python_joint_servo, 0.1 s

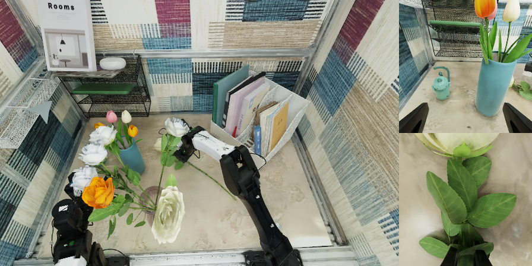R joints 34 139 117 -47 -6 -18, 444 26 26, 21 28 -94, 81 -59 0, 20. L joints 11 20 7 8 11 1, 265 324 197, 100 1 -10, 1 -100 1, 92. Camera -109 -34 886, 63 -3 -78, -4 -100 0
right.servo_j([0.599, 2.429, 2.044, -0.824, -0.105, -0.317])
right.gripper.move(0.020)
left.servo_j([0.193, 0.340, 0.123, 0.141, 0.186, 0.012])
left.gripper.move(0.092)

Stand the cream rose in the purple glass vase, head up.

right.servo_j([0.599, 2.444, 2.042, -0.827, -0.110, -0.318])
